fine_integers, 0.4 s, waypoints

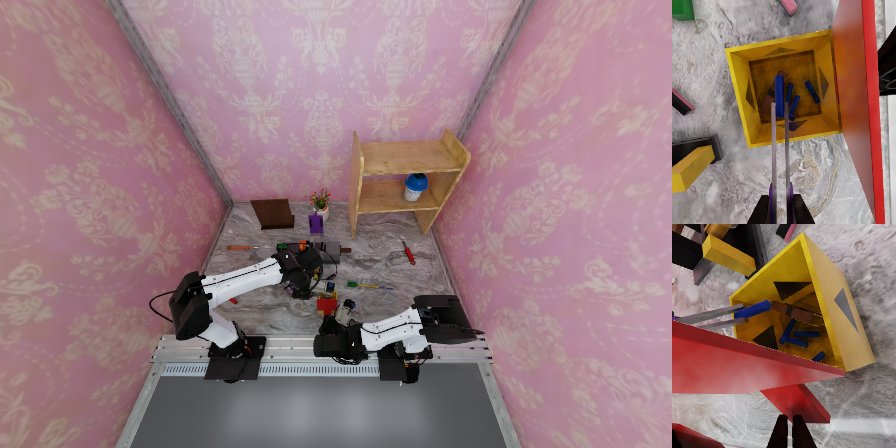R 88 -22 63, 62 40 -67, -21 -74 -64, 5. L 170 41 109, -2 -22 -98, -99 14 -1, 14. Camera -111 -54 898, 62 0 -79, 0 -100 0
8836,-2151,6337,-23732,5554,-7478,455,17037,4077,10884,19449,-22501,2342,1448

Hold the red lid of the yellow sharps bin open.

8833,-2153,6327,-23733,5556,-7473,392,16864,3449,10835,18945,-22320,2481,1132
